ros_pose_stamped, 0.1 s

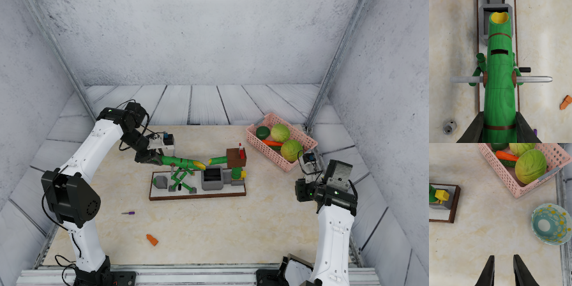R 262 -366 200, 66 6 -75, 11 -99 1, 21. L 366 135 213, 1 -48 -88, -100 -2 -1, 34. Camera -127 -64 881, 65 0 -76, -1 -100 0
right_pose: {position: {x: 0.2625, y: -0.3663, z: 0.1998}, orientation: {x: -0.933, y: -0.054, z: -0.355, w: 0.014}}
right_gripper: {position: 0.0208}
left_pose: {position: {x: 0.3662, y: 0.1350, z: 0.2128}, orientation: {x: 0.690, y: -0.679, z: 0.180, w: 0.173}}
left_gripper: {position: 0.0335}

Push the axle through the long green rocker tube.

right_pose: {position: {x: 0.2575, y: -0.3549, z: 0.2006}, orientation: {x: -0.930, y: -0.080, z: -0.358, w: 0.028}}
left_pose: {position: {x: 0.3715, y: 0.1306, z: 0.2028}, orientation: {x: 0.700, y: -0.674, z: 0.174, w: 0.160}}
left_gripper: {position: 0.0000}
